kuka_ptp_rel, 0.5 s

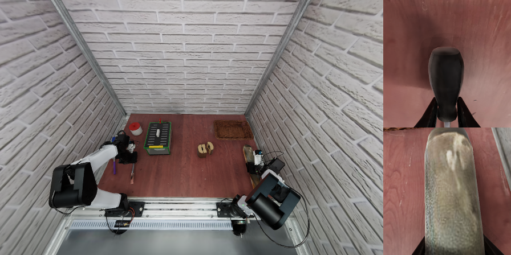R joints -48 79 30 -11 -27 -38, 251 -472 35, 63 -3 -78, -5 -100 0, 61. L joints 7 88 50 -45 0 -1, 268 335 31, 11 0 -99, 13 -99 1, 26. Camera -52 -55 810, 62 -1 -78, 0 -100 1

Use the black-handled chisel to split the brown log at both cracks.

R: PTP_REL {A1 0.00, A2 0.00, A3 -0.20, A4 0.39, A5 -0.23, A6 0.19}
R: GRIP(20.2)
L: PTP_REL {A1 0.36, A2 -0.07, A3 -0.01, A4 -0.04, A5 0.39, A6 0.35}
L: GRIP(0.0)
